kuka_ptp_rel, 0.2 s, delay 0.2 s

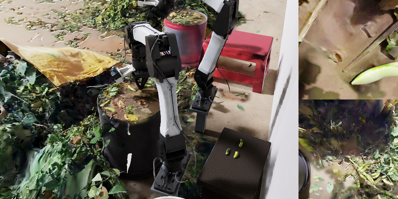R joints -12 76 96 -83 -5 -11, 273 -274 504, 47 0 -88, 0 -100 0, 95. L joints -48 109 98 -82 0 -90, 232 -27 339, -3 3 -100, 67 -74 -5, 9. Camera -196 923 1048, 30 -74 -60, -93 -38 0

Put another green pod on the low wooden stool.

R: GRIP(94.6)
L: PTP_REL {A1 -0.01, A2 0.40, A3 1.98, A4 -1.76, A5 -0.02, A6 -0.12}
L: GRIP(8.1)
